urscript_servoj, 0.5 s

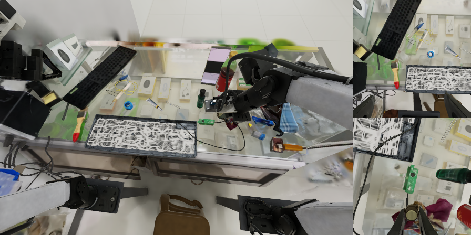R joints 22 96 68 -47 -19 -79, 306 -126 95, 11 40 -91, 96 20 21, 18. L joints 14 77 99 -85 5 12, 269 361 308, 47 3 -88, 2 -100 -2, 92. Camera 50 -9 555, 45 8 -89, 10 -99 -4
servoj([0.3791, 1.6723, 1.1873, -0.8220, -0.3340, -1.3850]) # right
rq_move(204) # right
servoj([0.2376, 1.3371, 1.7235, -1.4819, 0.0939, 0.2036]) # left
rq_move(0) # left

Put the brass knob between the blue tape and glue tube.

servoj([0.7312, 1.9997, 1.5512, -0.6846, -0.1861, -0.4911]) # right
rq_move(239) # right
